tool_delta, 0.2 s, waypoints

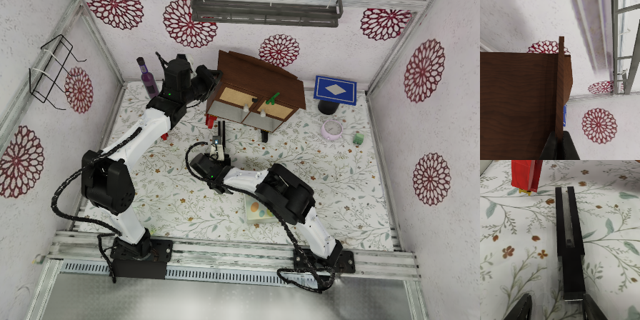R -76 902 490, -3 55 83, 100 6 -1, 44. L -61 624 633, 59 26 76, 40 -92 -1, 6. Camera 935, 1 89 46, 100 -1 0

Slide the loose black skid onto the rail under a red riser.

R501512492495500495501 L500500500500500500494
